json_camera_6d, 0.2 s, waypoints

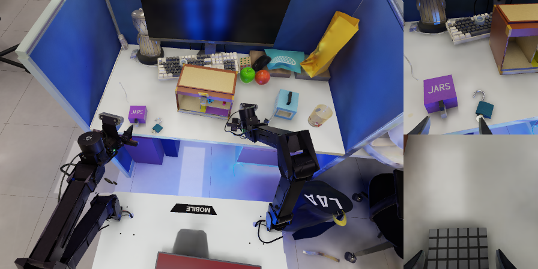R 199 -52 1046, 4 -19 98, 99 10 -2, 55. L -285 -34 820, 25 -63 74, 96 24 -12, 41. Camera 908, 2 -48 -88
{"right": {"position": [0.199, -0.052, 1.046], "rotation": [0.096, -0.976, -0.197, 0.995, 0.102, -0.023], "gripper": 0.055}, "left": {"position": [-0.285, -0.034, 0.820], "rotation": [0.098, -0.739, -0.667, 0.964, 0.236, -0.120], "gripper": 0.041}}

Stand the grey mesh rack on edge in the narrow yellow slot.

{"right": {"position": [0.199, -0.054, 1.047], "rotation": [0.086, -0.976, -0.201, 0.996, 0.092, -0.021], "gripper": 0.056}, "left": {"position": [-0.285, -0.034, 0.820], "rotation": [0.098, -0.739, -0.666, 0.964, 0.236, -0.120], "gripper": 0.042}}
